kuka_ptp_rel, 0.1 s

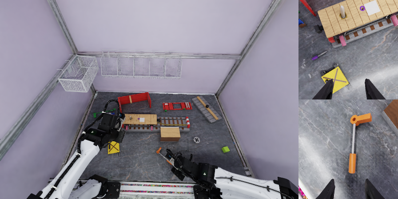R joints 66 59 25 -26 11 6, 129 -97 53, 37 37 -85, 81 -58 10, 45. L joints -15 63 54 -51 2 4, 264 223 169, 47 -16 -87, -34 -94 -1, 47. Camera -51 50 859, 64 1 -77, 3 -100 1

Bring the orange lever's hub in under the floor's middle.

R: PTP_REL {A1 0.21, A2 -0.17, A3 -0.11, A4 0.04, A5 0.18, A6 0.25}
R: GRIP(44.9)
L: GRIP(48.1)
